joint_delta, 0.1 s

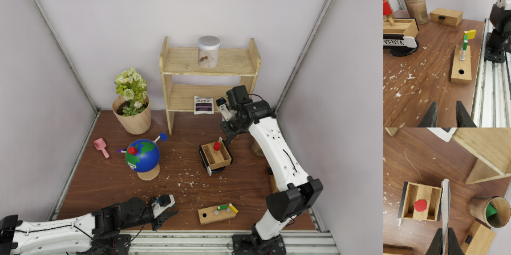R joints 19 95 109 -74 7 -13, 371 -201 278, 48 3 -88, 44 -87 21, 5. L joints -70 47 14 7 -1 0, 101 26 120, 31 -85 -43, -94 -34 -1, 25. Camera -125 -42 883, 64 0 -77, 0 -100 0

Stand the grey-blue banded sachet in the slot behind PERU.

R489538506445467567495 L500500500500500500501
